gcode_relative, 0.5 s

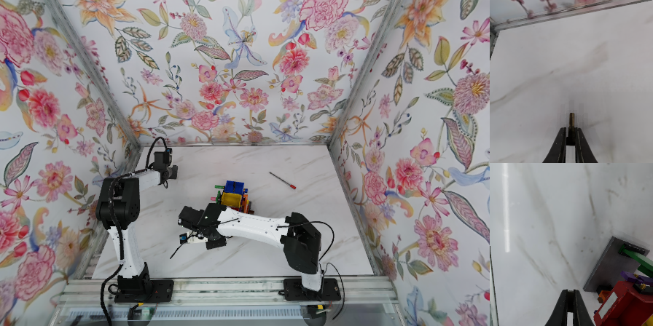R 163 46 129, 22 5 -97, 95 20 23, 6. L 535 330 51, 67 21 -71, 5 -97 -24, 11. Camera -120 -61 901, 64 0 -77, -1 -100 0

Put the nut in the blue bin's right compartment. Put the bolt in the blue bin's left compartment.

T1 G91 G1 X54.6 Y-16.4 Z21.5 A3.2 B-2.7 C-5.9 S0.0
T2 G91 G1 X-8.0 Y-12.3 Z14.5 A5.2 B4.7 C-8.1 S0.0
